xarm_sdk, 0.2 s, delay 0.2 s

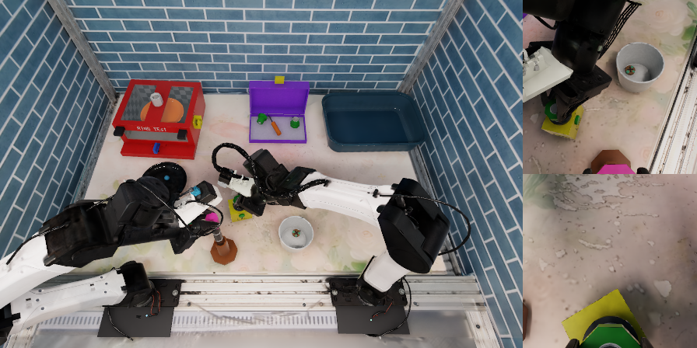R 234 44 99, 18 59 -78, 96 -29 0, 33. L 111 94 256, 33 -68 -65, -90 -44 0, 26. Camera -118 -8 833, 51 -1 -86, -1 -100 1
right.set_servo_cartesian([234.5, 44.0, 98.7, -179.8, -38.4, 72.8])
right.set_gripper_position(305)
left.set_servo_cartesian([110.6, 93.7, 256.2, 179.9, -49.6, -63.7])
left.set_gripper_position(234)

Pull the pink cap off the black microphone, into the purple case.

right.set_servo_cartesian([234.1, 43.6, 98.3, -179.7, -38.2, 72.7])
right.set_gripper_position(0)
left.set_servo_cartesian([110.0, 94.6, 260.1, 179.8, -50.0, -63.8])
left.set_gripper_position(0)
